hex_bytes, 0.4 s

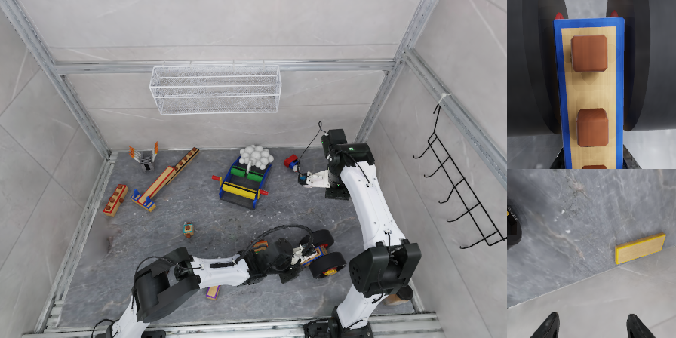R 280 681 450, 27 93 25, 15 -30 94, 52. L 174 870 282, 73 63 24, 31 1 -95, 31. Camera 912, 2 79 61, 100 -2 0

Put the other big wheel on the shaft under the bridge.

79370685186285FB826967747FB8618048017F5FFF
